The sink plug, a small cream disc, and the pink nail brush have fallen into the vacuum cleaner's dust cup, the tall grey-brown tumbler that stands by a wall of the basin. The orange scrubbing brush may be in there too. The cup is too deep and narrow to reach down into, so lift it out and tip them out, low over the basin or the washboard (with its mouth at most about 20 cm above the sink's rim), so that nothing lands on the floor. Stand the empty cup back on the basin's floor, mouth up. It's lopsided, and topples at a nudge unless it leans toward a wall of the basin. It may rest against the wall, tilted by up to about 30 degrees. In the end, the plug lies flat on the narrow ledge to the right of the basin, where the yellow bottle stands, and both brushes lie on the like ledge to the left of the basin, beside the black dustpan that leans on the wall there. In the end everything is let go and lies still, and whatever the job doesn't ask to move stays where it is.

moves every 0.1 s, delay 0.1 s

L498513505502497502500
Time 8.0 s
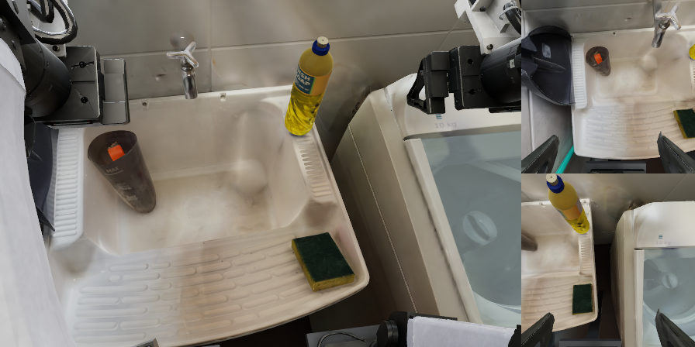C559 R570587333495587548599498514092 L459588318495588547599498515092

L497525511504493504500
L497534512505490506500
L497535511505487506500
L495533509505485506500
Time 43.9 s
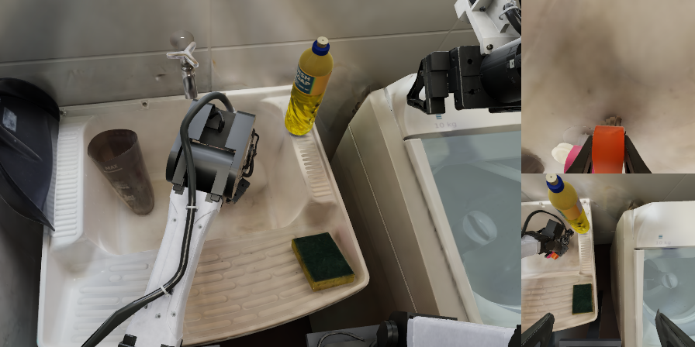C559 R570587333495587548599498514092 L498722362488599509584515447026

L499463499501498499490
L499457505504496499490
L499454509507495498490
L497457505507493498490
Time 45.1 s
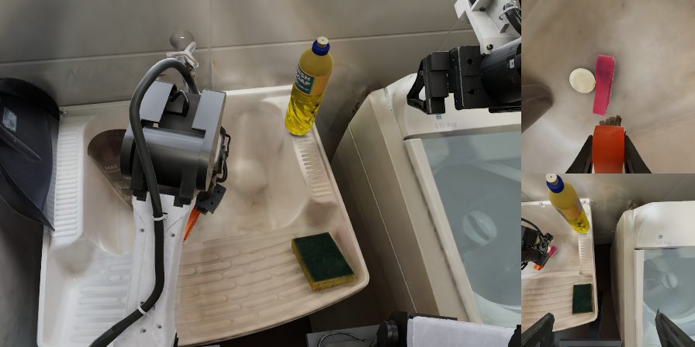C559 R570587333495587548599498514092 L483705345489599506592512463026

L470466498507490497490
L472465501507492497490
L473453503507491497490
L473442501506491497490
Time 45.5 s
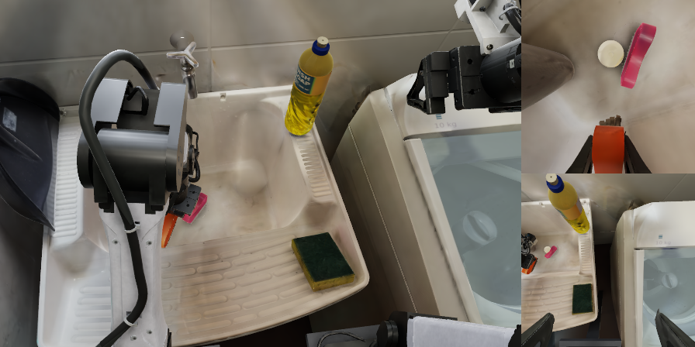C559 R570587333495587548599498514092 L471699340490599506596511476026

L478430503506491497490
L483425507507491498490
L489424509506490499490
L490422514507489499490
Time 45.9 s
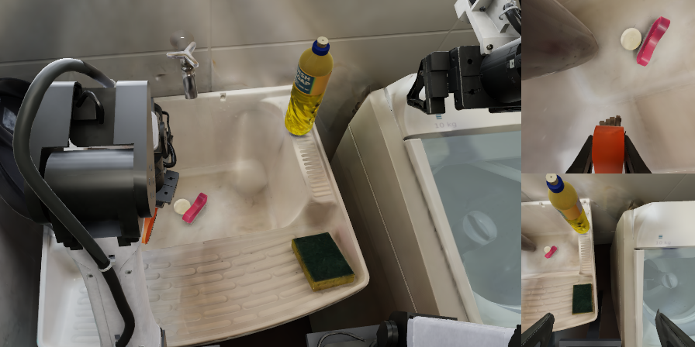C559 R570587333495587548599498514092 L463680336492600504599509486026

L488419518508486501490
L485417517507484502490
L478427513506480503490
L471436509505478505490
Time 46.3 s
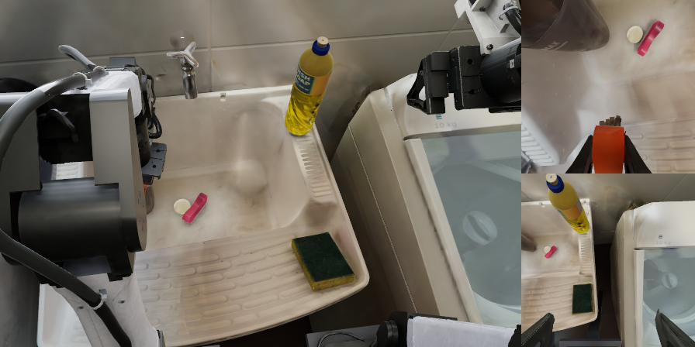C559 R570587333495587548599498514092 L460659335492600500600508499026

L463453503503478506490
L458464500503479507490
L468474502503485506490
L467480500503491506490
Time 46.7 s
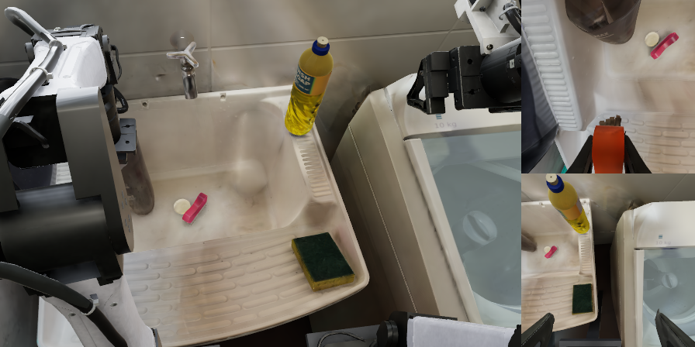C559 R570587333495587548599498514092 L450647334490599497598510520026

L465482499502495505490
L461489498502497504490
L461495499502499504490
L471507499500502503490
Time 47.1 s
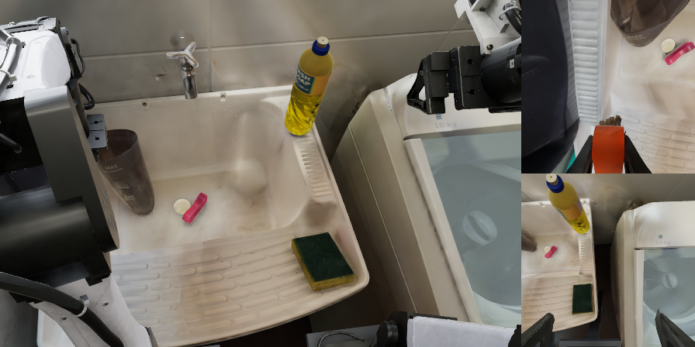C559 R570587333495587548599498514092 L439645332489599496595512528026

L477514503501503503490
L487510503500503503490
L493513499499502502490
L495514499
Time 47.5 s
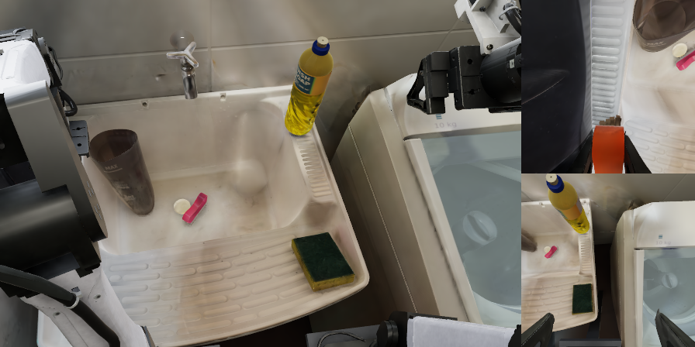C559 R570587333495587548599498514092 L433650332488599498595512528026

L495516498
L496511497
L496508499
L496507500
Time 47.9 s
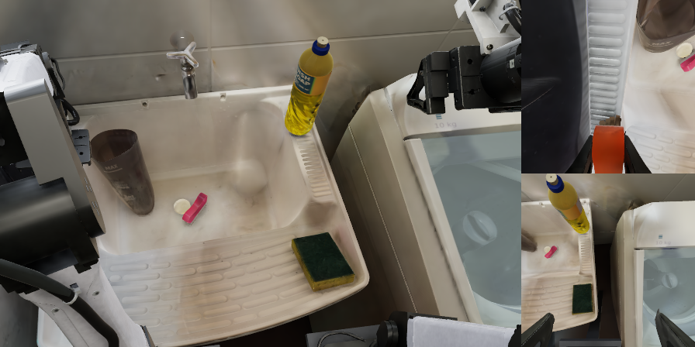C559 R570587333495587548599498514092 L432654332488599498595512527026

L496508500
L497508499
L497506499
L497505500
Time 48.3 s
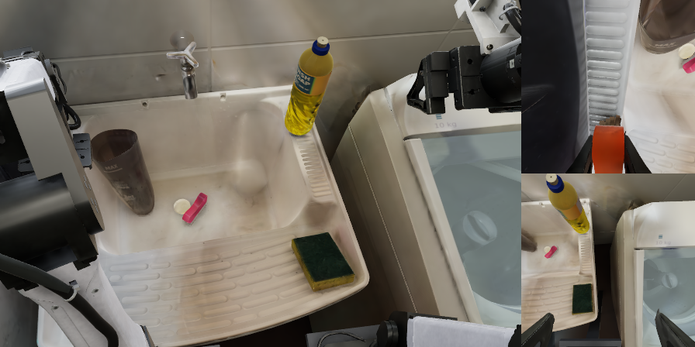C559 R570587333495587548599498514092 L432657332488599498595513527026

L497506500
L497504500
L498502499
L497500500
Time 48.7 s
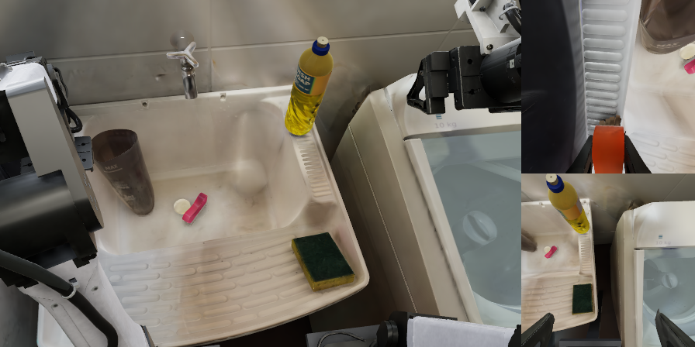C559 R570587333495587548599498514092 L432659332488599498595513527026

L497499501
L497499501
L497499501
L497499501
L498499501
L498499501
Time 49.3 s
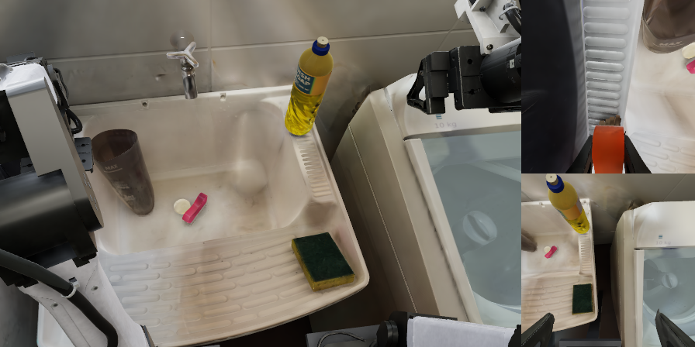C559 R570587333495587548599498514092 L431659331487599497595514527026

hold
hold
hold
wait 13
L500499501500500500519
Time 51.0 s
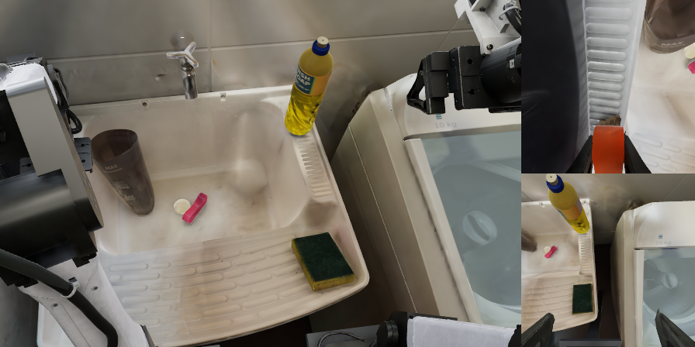C559 R570587333495587548599498514092 L431659331486599497595514527026

L500499501500500500519
L500499501500500500514
hold
hold
